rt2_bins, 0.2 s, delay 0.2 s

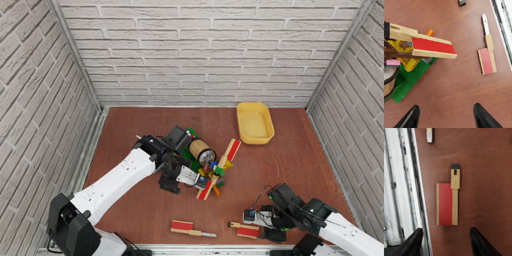R 96 -173 73, 6 40 -91, 99 -14 0, 62. L 214 102 191, 8 -29 -95, -90 38 -20, 65. Camera -131 70 901, 63 0 -77, 0 -100 0

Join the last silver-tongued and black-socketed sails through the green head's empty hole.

0 128 128 128 128 128 128 80 118 134 115 117 137 134 80
